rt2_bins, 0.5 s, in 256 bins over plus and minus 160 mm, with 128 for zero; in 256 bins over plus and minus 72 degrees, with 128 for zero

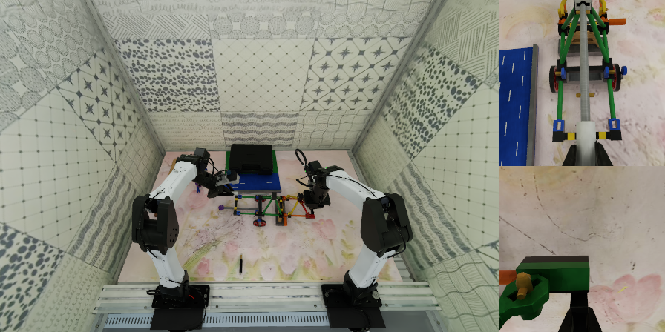R 325 -222 80, 2 0 -100, -5 -100 0, 10. L 346 134 174, -4 -72 -70, -100 6 -1, 15. Camera -99 53 877, 64 0 -77, -1 -100 -1

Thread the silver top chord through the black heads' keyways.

0 128 128 128 128 128 128 255 128 128 128 129 128 127 255
